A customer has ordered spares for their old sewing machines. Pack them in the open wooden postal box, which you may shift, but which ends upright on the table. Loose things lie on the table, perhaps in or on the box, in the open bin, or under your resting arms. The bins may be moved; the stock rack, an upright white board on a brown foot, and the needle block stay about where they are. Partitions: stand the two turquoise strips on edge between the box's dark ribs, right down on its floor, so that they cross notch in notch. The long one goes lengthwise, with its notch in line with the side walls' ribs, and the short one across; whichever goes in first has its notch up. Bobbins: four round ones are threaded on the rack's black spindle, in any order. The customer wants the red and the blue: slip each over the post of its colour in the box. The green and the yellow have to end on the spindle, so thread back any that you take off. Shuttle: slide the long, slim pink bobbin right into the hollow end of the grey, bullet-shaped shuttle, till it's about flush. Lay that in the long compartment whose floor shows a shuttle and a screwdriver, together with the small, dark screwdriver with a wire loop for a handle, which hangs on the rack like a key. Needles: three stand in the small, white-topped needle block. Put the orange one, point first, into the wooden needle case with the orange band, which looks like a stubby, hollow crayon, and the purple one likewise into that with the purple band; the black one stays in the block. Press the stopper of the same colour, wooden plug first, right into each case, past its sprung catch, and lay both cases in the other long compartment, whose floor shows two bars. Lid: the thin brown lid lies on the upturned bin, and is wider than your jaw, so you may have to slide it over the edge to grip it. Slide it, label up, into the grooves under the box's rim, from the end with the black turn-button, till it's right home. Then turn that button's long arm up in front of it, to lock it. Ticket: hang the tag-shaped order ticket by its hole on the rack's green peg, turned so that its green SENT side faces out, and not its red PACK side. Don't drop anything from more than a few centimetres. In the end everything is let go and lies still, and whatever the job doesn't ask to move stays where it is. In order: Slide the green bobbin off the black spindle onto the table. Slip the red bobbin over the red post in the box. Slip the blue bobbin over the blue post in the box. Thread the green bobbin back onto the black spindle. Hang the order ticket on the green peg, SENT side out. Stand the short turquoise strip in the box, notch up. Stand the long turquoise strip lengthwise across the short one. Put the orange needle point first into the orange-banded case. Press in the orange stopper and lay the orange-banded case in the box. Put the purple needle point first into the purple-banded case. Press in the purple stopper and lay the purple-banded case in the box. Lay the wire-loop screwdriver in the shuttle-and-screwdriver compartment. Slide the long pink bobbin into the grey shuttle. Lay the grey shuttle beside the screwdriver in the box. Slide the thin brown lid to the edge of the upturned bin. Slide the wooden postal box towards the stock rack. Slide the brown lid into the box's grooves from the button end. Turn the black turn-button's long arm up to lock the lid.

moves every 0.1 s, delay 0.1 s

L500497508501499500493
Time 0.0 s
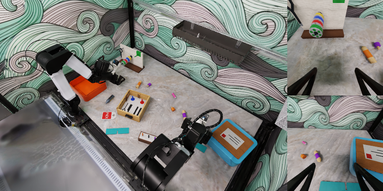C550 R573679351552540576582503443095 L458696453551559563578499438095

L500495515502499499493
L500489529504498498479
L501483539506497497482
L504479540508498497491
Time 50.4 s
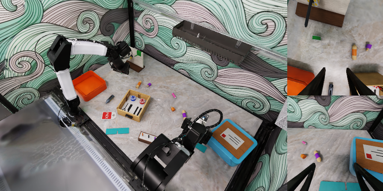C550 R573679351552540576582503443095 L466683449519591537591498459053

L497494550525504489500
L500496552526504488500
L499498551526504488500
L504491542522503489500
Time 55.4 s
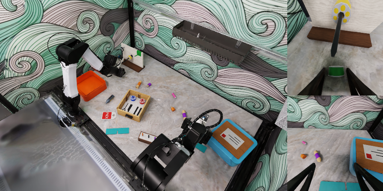C550 R573679351552540576582503443095 L458705476535567566588500453042

L500500500500500500486
L500500500500500500495
L500500500500500500495
L500500500500500500495
L500500500500500500505
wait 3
R492500501498497500500 L499493498499500501500
R484500502496493500500 L498487497498500501500
R470495505494487500500 L497475495497501502500
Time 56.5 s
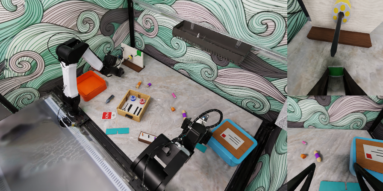C550 R572679351551541576582502443095 L458705476535567566588500453034

R458491508492482499500 L496462494496503502500
R463495507492483499500 L498461498498503500500
R462497506491482499495 L497462500499507500500
R461497507490481499495 L494470496497510501500
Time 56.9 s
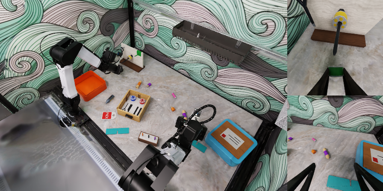C550 R563675353542542580589498455094 L457697475535569563587500451034

R465494507492483499500 L494478494496510502500
R463487509493482497500 L497478496498510501500
R460488508492481497500 L500478498500509500500
R464491507492483498500 L501479500500508500500
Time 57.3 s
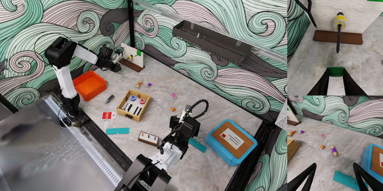C550 R553672355529547583595493470091 L453694474538573557584499445034

R463489507492482497500 L504480504501506499500
R461490506491481497500 L508479507502505499500
R465491505492483498500 L509481507502503498500
R462491505493481497500 L510484508502502499500
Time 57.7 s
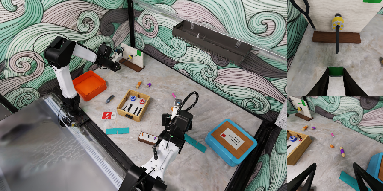C550 R541667358515552584599487491091 L454692475541573555581499441034

R460493506492480497500 L511488508
R465495505493483498500 L510491507
R463495505493482497500 L509493507
R460499505492480497500 L508494507
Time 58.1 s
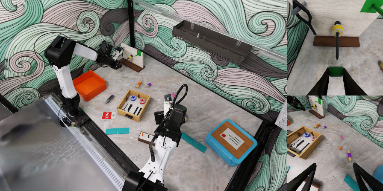C550 R532665360504555583598484506091 L455691477541572556581499441034

R465501504493483498500 L508493506
R463502505493482497494 L507492504
R461503504492481497494 L506493502
R466501504493483497500 L505493501
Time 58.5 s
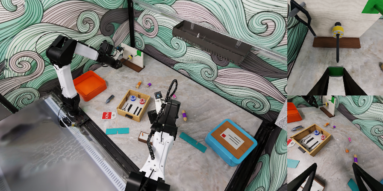C550 R520665363490561579594480527086 L456691478541572555581499441034

R465501504493483497500 L505493502
R461502504492481497500 L505493502
R466503502492484498500 L505494501
R465502502492482497500 L503497500
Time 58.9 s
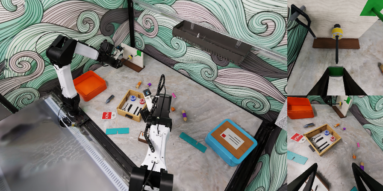C550 R510664365480565574588479542086 L457690479542572555580499440034

R462503502491481497500 L500499499
R466502501492483498500
R463503501491482498494 L499499501
R461504499490481497494 L499498502
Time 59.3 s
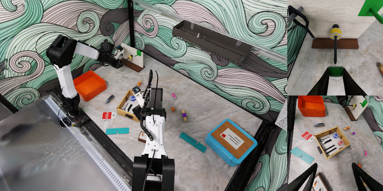C550 R500664368471570565578478558083 L457690478542573555580499440034

R467503500492483498500 L500498502
R464505499492482497500 L500498502
R463507499491481497500
R467505499492484498500
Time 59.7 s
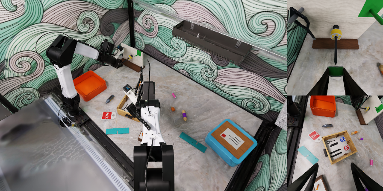C550 R490665371464574557568479570080 L457689478542572555580500440034

R465511499491482498500
R465518497491482497500
R467518498491483497500
R465523497491482498500
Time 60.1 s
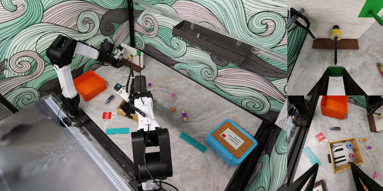C550 R478668374458579545552481583080 L457689478542572555580500440034

R466524497491482498500
R466524497491482498500
R464527496490481497500
R464528495490481497500
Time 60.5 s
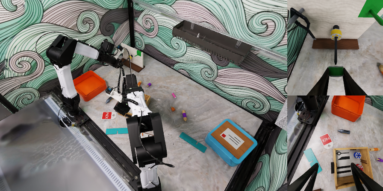C550 R470675376455582535540483590080 L457689478542572555580500440034

R467526494490482498500
R467528493489482497500
R467528492488481497500
R468526492489482497500
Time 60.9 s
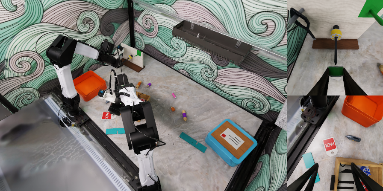C550 R458684379454586521521487597080 L457689478542572555580500440034

R472525489489483498500
R478521486489486498500
R483517487490488498500
R485514486490490499500
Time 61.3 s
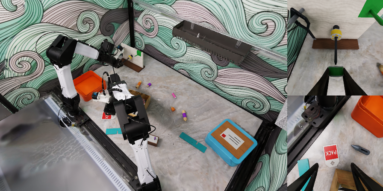C550 R450690381454588512508490599080 L457689478542572555580500440034

R488513485490491499500
R491511485491493499500
R492511485491494499500
R492510485491494499500
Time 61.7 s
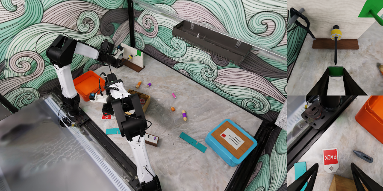C550 R447692382455589508502492600080 L457689478542572555580500440034

R492510486491494499500
R492511486491494499500
R494511485491495500500
R496509484491496500500
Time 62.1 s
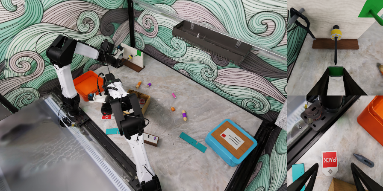C550 R445693383455589506498492600080 L457689478542572555580500440034

R497507483491497500500
R498505484492497500500
R497505484492497500500
R498505484492498500500
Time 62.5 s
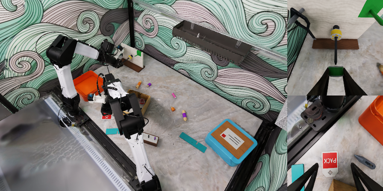C550 R444694382455589505497493600080 L457689478542572555580500440034

R498505486493498500500
R500504489495499500500
R501503494497499500500
R501501497
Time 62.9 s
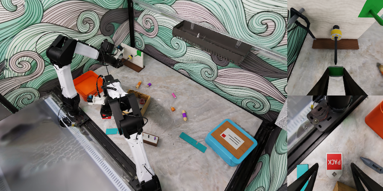C550 R444695379455589499495498600080 L457689478542572555580500440034

hold
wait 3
R500507501 L501500501
R499514502 L502500502
R499519503 L502499503501500499500
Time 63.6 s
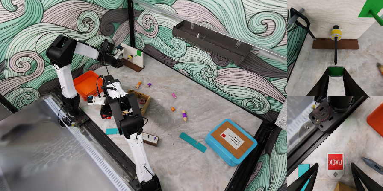C550 R444695379455589498495499600080 L458689479542572555580500440034

R498524502500501499500 L503500504
R498523500 L502502503501500499500
R497520500 L503502503
R497517501 L502502502
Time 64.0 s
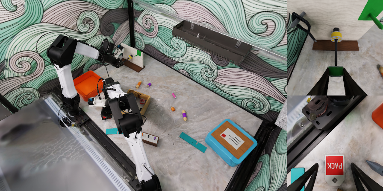C550 R443701379455589497494500600080 L458689480542571556580500440034

R498516502 L501501501
R499513501
R500510500
R501507500 L504501503502500499500
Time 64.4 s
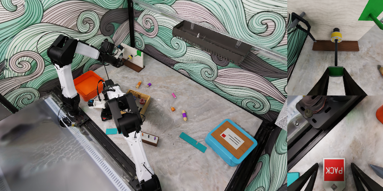C550 R442704379454589498494499600080 L458689480542571556580500440034

R501505499 L506501507503500498500
R501506499 L508500510504500498500
R501505499 L509499511504501498500
R501502500 L507499508504500498500
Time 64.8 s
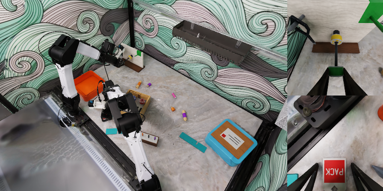C550 R442705379454589498495500600080 L460689483544569558580500440034

R501502501 L507499507504500499500
R502502500 L506499507503500499500
R502501500 L506500507503500499500
R502502500 L505500506
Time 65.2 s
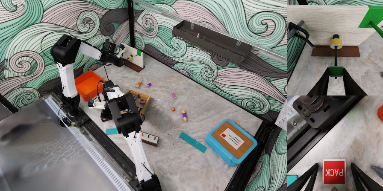C550 R442705379454589498495499600080 L462689485545566560580501440034

R502502500 L505499506503500499500
R502501500 L506499506503500499500
R502501500 L506499506503500499500
R502501500 L504499504
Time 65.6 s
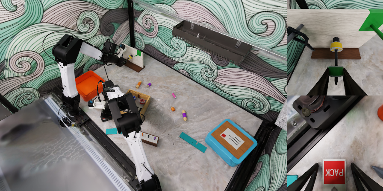C550 R442705379454589498495499600080 L463689487546564561580501440034

R502501500 L502500502
R502501500
R502501500
R502501500
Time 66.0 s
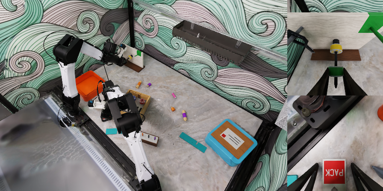C550 R442705379454589498495499600080 L464689487546563562580501440034

R502501500
R502501500
hold
hold
R501501499500500499468 L500501500500501500514
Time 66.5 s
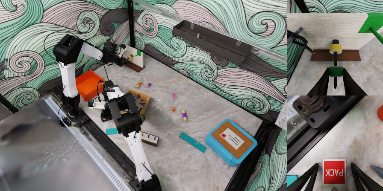C550 R442705379454589498495499600080 L464689487546563562580501440034

R501501499500500499468 L500501500500501500512
R501501500500500500483 L500501500500500500508
R500501500500499500493
R500501500500499500493
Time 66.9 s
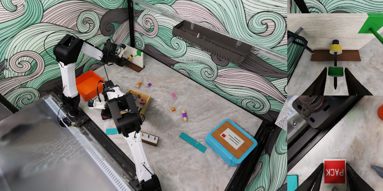C550 R442705379455589499496499600055 L464689488546563562580501440045

R500501500500499500493
L494499495
L489497490
L485496485
L485493482
L487486485
L488485488
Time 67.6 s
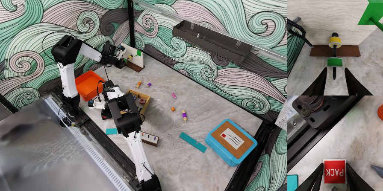C550 R442705379455589499496499600055 L462690483546564561580501440045

L489488489
L491492492
L491492492
L491492492
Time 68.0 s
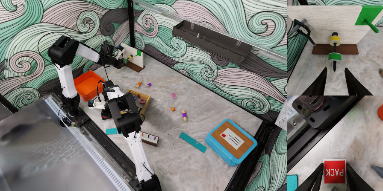C550 R442705379455589499495499600055 L460689481546564562580501440045

L490492490
L491491491
L493492492
L494493495
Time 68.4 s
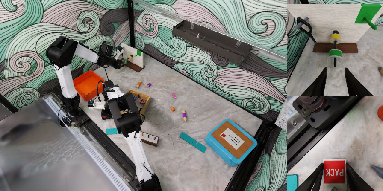C550 R442705379455589499495499600055 L458688479545564562580501440045

L495494496
L496494496
L496494496
L496494496
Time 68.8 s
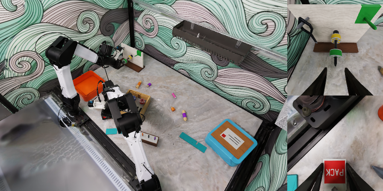C550 R442705379455589498495499600055 L458688479545564562580501440045

L497494496
L499495498
L500499498
L500502499
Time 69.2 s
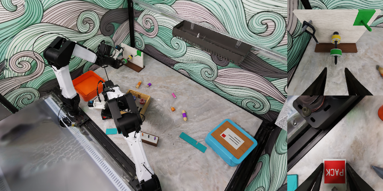C550 R442705379455589498495499600055 L457686479546563563580501440045

L500502499
L499502499
L499502499
L499502499
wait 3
R501490498
R502480498499500499490
R506467493497502500490
R509454489496504501504
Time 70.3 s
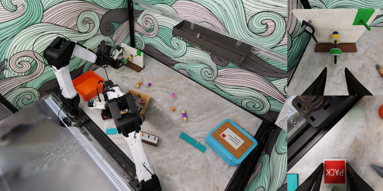C550 R444705379458591497495501600055 L457686478547563562579501439045

R505453489497504504500
R508443485496507506490
R510434483497510508490
R513429479496511510504
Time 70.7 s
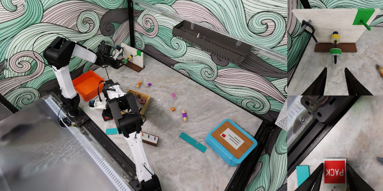C550 R447701375461592493499507600055 L457687478547563562579501439045

R513431479493514511500
R512436481491517513490
R510450488488519513490
R508460493486520513504
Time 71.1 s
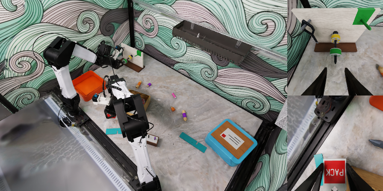C550 R455689371457590492516516597055 L457687478546563562579501439045

R506465500485520514500
R504466504486521514490
R502468507486522515490
R502473507485522514504
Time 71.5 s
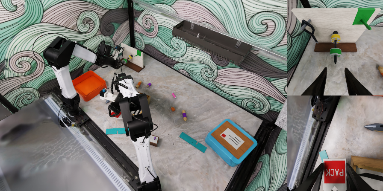C550 R460686371453587490533529590055 L457687478546563562579501439045

R502474507484522514500
R502473509485522514490
R503472509485522515490
R503471509485522515504
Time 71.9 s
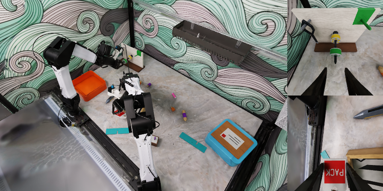C550 R465687374446583487553545572055 L457687478546563562579501439045

R503471509485522515500
R503471510485522514490
R503470510485522514490
R503470511486523514504
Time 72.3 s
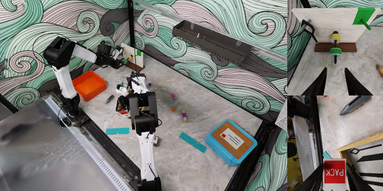C550 R470686377440579487564558550055 L457687478546563562579501439045

R503470511486523514500 L500498491502501500500
R504470511486523515490 L499496482505502501500
R502471511488521514490 L496493469508503502510
R501471511490519514504 L496486466512504502510
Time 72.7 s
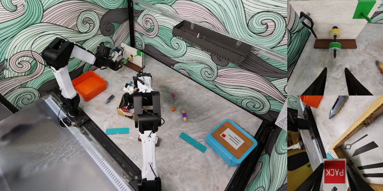C550 R474686379434575489570566528055 L455689474545565561579502439047

R499470511491517513500 L497483465514505501506
R499470512492516513490 L496482467514504501508
R500471513493516513490 L494484467514503502508
R501470512493516513504 L494484466514503503500
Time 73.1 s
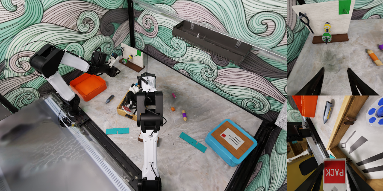C550 R476686381430571491571570507055 L453686460548560564576509435060

R498470510497511512500 L497487480512502502500
R498471511497511511490 L496489480511501503500
R499471512497512511490 L496492475511501504500
R501471513495514512504 L493493464512502505500
